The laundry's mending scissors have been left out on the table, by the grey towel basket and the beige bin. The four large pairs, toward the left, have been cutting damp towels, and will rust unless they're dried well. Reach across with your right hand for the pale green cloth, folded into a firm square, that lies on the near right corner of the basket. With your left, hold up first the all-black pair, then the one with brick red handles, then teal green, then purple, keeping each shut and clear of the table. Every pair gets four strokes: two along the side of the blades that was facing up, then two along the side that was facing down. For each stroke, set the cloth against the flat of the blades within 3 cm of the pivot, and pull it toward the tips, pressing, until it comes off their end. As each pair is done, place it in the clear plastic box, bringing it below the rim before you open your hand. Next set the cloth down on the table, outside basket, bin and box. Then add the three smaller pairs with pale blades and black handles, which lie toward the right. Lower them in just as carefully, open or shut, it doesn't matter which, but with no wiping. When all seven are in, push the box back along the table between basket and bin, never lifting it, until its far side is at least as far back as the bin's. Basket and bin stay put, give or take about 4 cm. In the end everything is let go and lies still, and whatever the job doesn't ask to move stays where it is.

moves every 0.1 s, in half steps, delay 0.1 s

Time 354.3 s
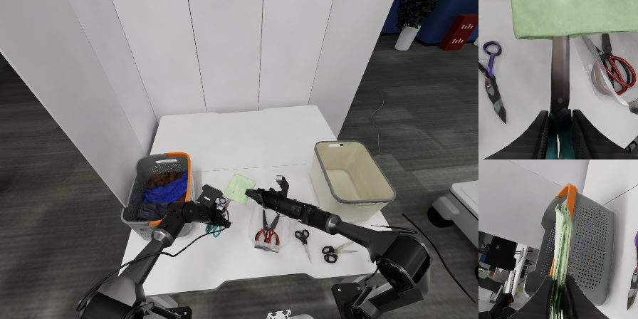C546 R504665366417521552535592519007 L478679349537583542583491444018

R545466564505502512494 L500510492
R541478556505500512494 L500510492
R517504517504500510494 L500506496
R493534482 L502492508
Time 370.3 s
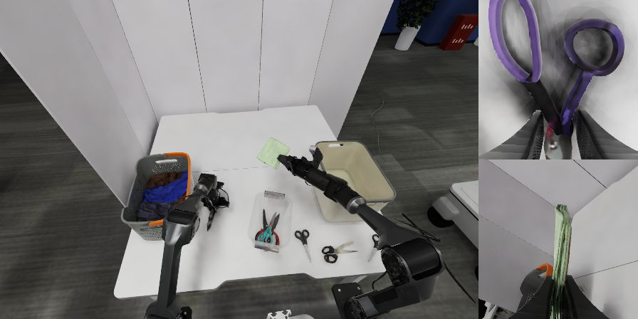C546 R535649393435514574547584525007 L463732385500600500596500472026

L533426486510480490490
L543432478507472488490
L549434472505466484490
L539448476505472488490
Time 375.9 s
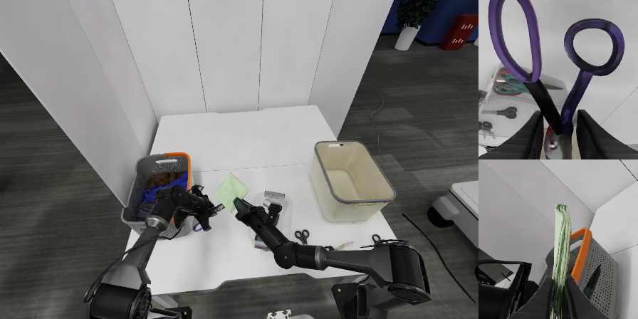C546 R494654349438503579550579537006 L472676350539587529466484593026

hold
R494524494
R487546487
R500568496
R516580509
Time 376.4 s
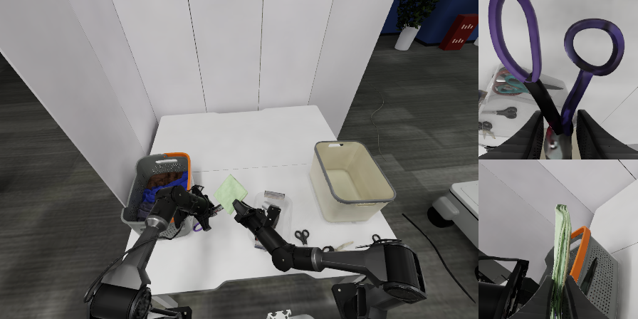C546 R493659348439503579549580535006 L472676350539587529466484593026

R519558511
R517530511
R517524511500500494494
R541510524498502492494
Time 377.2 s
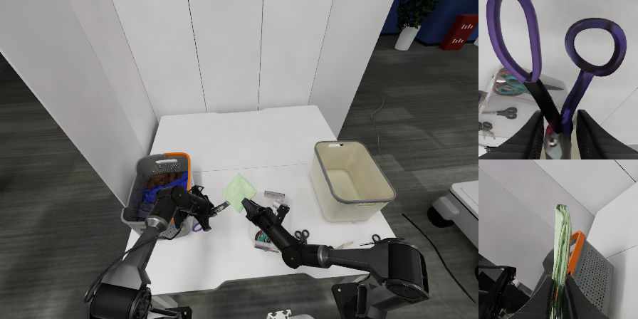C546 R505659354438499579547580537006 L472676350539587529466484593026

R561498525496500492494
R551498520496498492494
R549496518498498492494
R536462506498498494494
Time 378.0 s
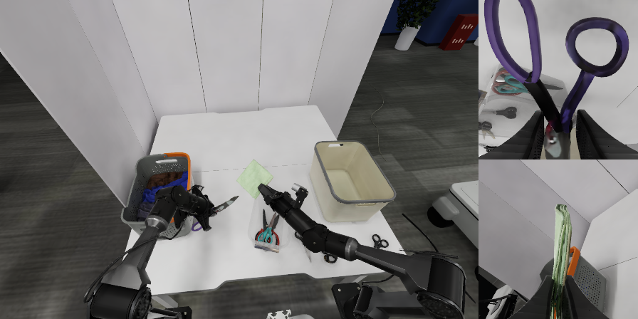C546 R513647357438501578548580536006 L472676350539587530466484593026

R432526465
R435536469
R435540471
R455528480
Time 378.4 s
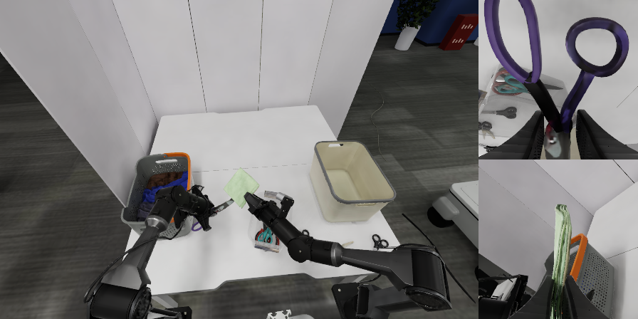C546 R500653351437503578549580536006 L472676350539587530466484593026

R459534484
R457542484
R467536489
R494546502
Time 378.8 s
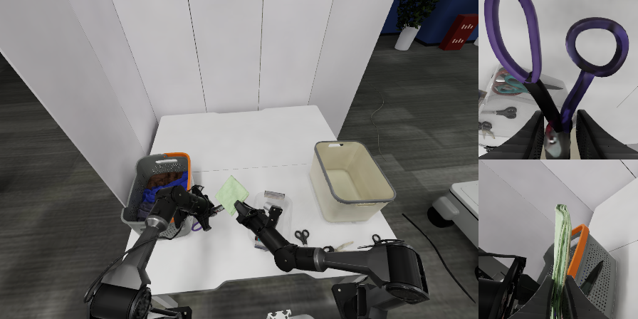C546 R493660348438503578550578536006 L472676350539587530466484593026

R519556517
R525550519
R521532513
R517520511
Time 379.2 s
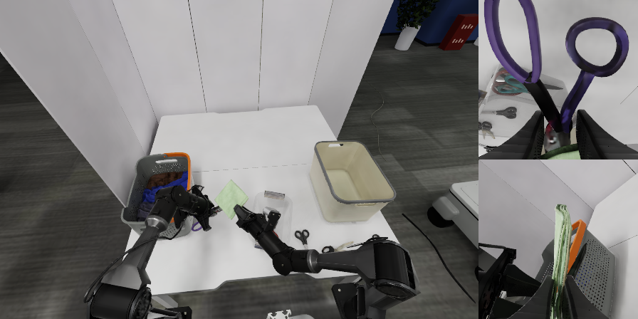C546 R494664349437500578547580537006 L472676350539587530466484593025

R541510522500502492494
R564498533500502492494
R582492540498502492494
R584492540496500492494
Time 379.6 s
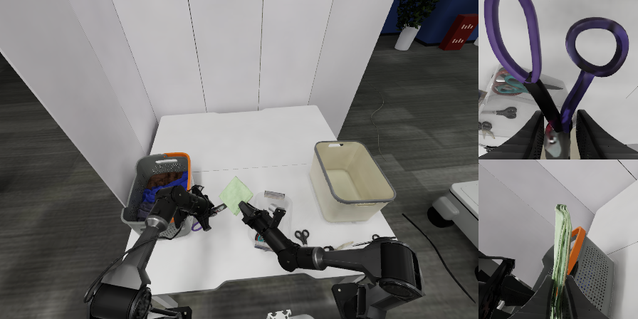C546 R502661353438499579547580538006 L472676350539587529466484593025

R571496531496498492494
R559498523498498492494
R551496518498498492494
R547492518498498494494
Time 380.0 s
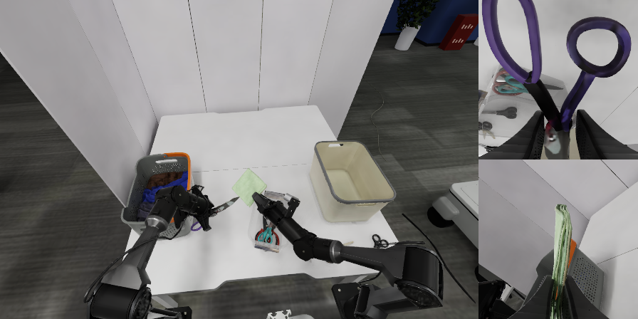C546 R512658358438501579548580536006 L472676350539587529466484593025

R557502519490498506494
R565512521481498519494
R528538505475498525494
R485556487475498525494
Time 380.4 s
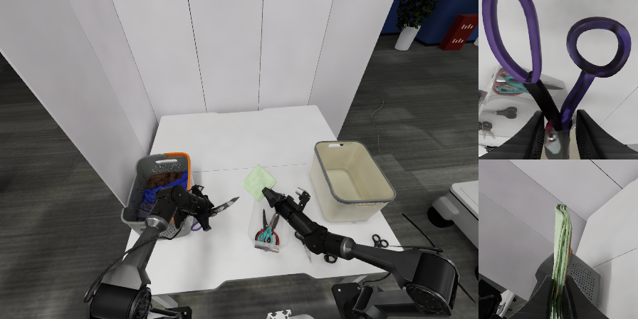C546 R521659362439502579540587529006 L472676350539587529466484593025

R461558478481498521494
R447554476483500519494
R441546477487502517494
R435540475487502515494
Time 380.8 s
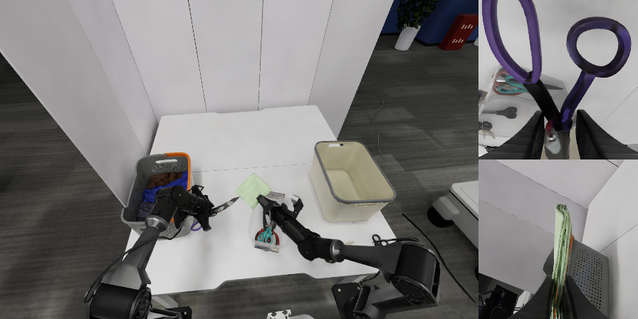C546 R512668358437503578530593520006 L472676350539587529466484593025

R453524482492502510494
R449512482496502506494
R439508479
R449504482
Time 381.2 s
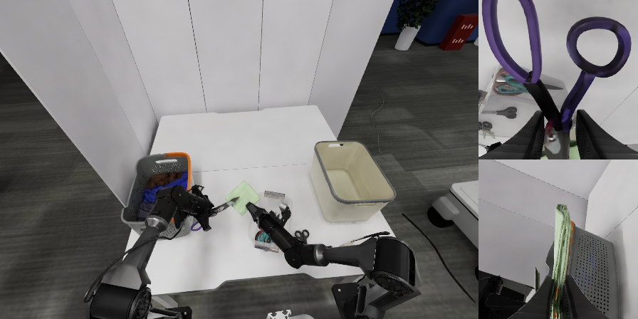C546 R501672354438503578525595516006 L472676350539587529466484593025

R459472478
R465440476
R481448485
R493462488
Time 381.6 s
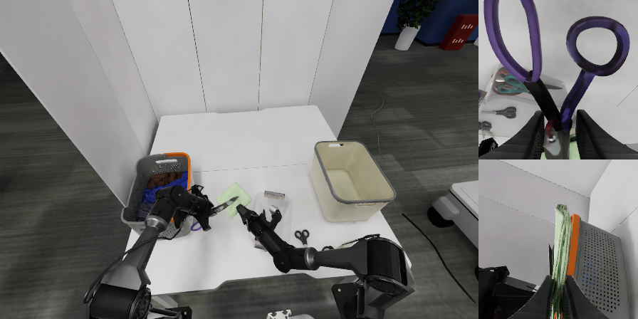C546 R495669352439506579528595515006 L472675350539587530466483592025

R524454499 L502506500
R548440508504498504494 L502506500
R567430513506498506494 L502506500
R575424519508500508494 L500506500
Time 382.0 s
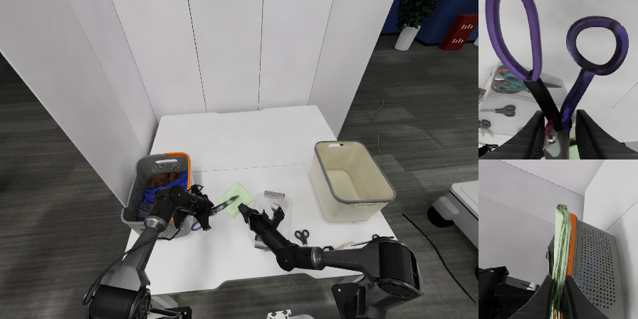C546 R500666352439509578529595513006 L472675350539587530465483592025

R569428517508500508494 L500508500
R559438515506498506494 L500506500
R551448512506498504494 L500506500
R548452510506498504494 L498506500
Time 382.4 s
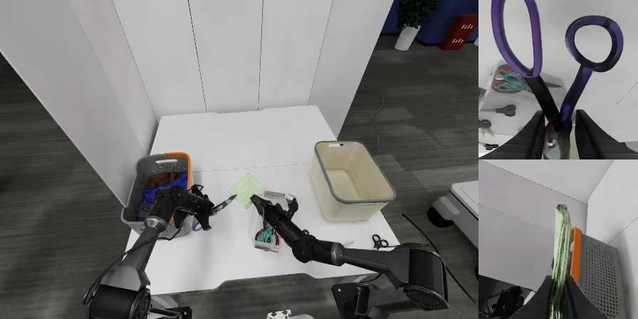C546 R510658355439506579528595514006 L472675350539587530466483592024

R557474515506498504494 L498504500
R565504523
R555528522 L500496500
R510548506 L500494500
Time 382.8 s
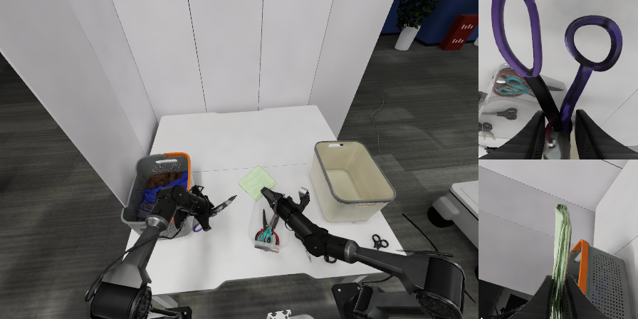C546 R520655359439502579524596516006 L472677350538588529466484593024

R474552491 L500494500
R455556488 L500494500
R445556482 L500494500
R439550481 L500494500
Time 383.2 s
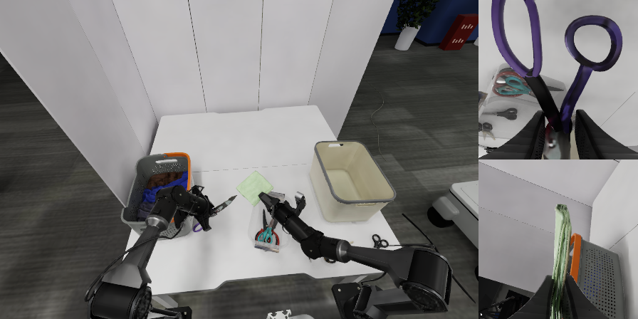C546 R513664358437503578524596516006 L472677350538588529466484593024

R435544479 L500494500
R453526486 L500496502
R451518484
R441514481
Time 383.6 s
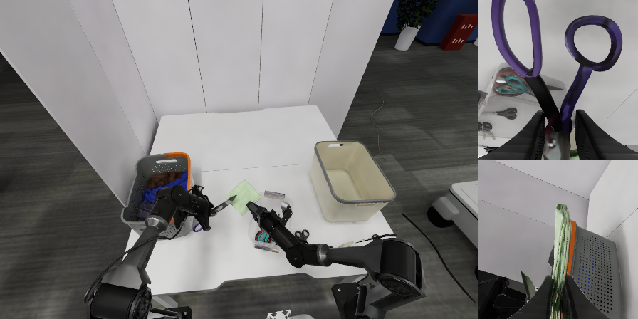C546 R503670354437503578525595516006 L472676350538588529466484593024

R453510486
R463476482
R469442477
R481448485
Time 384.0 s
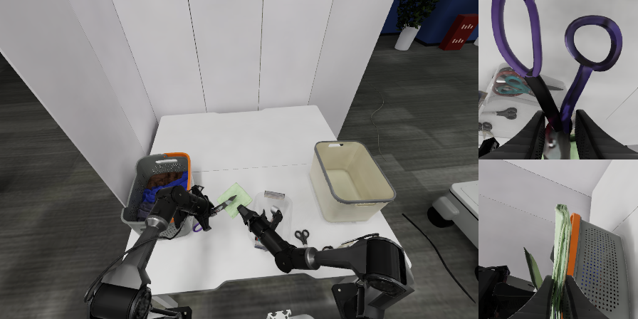C546 R495668351438503579525595517006 L472676350538588529466484593024

R496468490
R524460499
R546446506
R573430515
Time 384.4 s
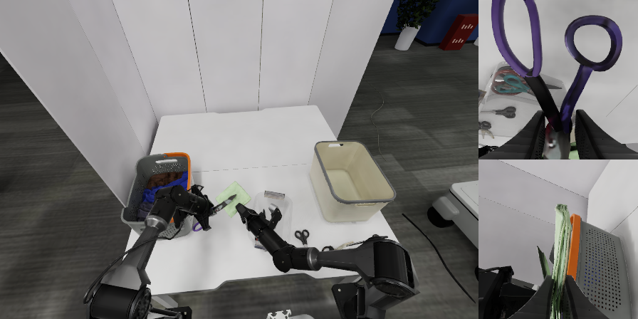C546 R497666351439507579528595514006 L472675350539587530466483592024

R589420522506498504494 L500504498
R577428519508498504494 L500506498
R557440511508498504494 L500506498
R538452506506498504494 L500506496
